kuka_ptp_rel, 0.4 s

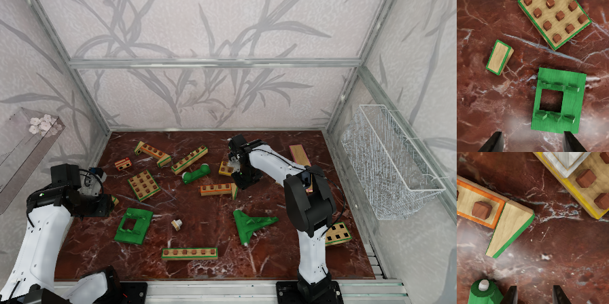R joints 28 115 90 -58 2 -3, 361 -120 87, 12 3 -99, 51 -86 4, 29. L joints 17 60 53 -60 7 16, 230 354 171, 42 0 -91, 0 -100 0, 49. Camera -130 -57 876, 64 0 -77, 0 -100 -1

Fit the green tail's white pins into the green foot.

R: PTP_REL {A1 -1.00, A2 -11.09, A3 -12.55, A4 -1.39, A5 -7.69, A6 -35.93}
R: GRIP(28.2)
L: GRIP(49.4)
